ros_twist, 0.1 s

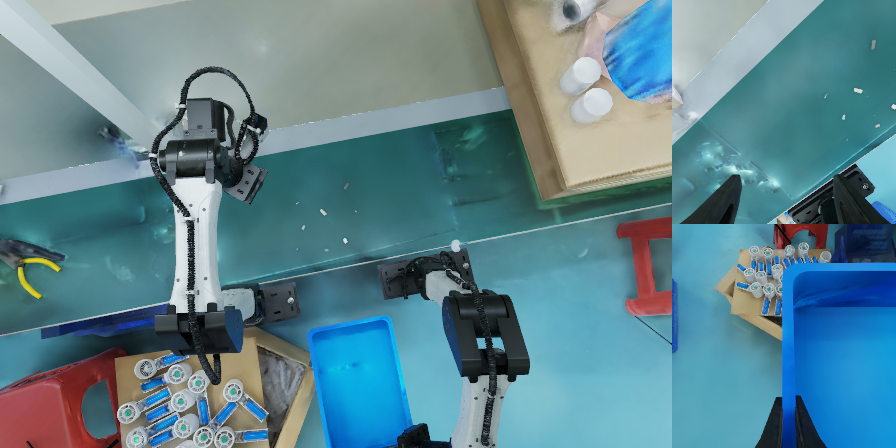R -330 -29 91, -1 70 -71, 100 -1 -1, 8. L 246 141 195, 13 -16 -98, -65 -76 4, 65. Camera -18 12 1082, 16 -3 -99, -19 -98 0

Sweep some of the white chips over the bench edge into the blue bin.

right_twist: {linear: {x: -0.010, y: 0.002, z: -0.138}, angular: {x: 0.01, y: 0.03, z: 0.00}}
right_gripper: {position: 0.000}
left_twist: {linear: {x: -0.020, y: -0.068, z: -0.051}, angular: {x: 0.09, y: 0.13, z: -0.42}}
left_gripper: {position: 0.059}
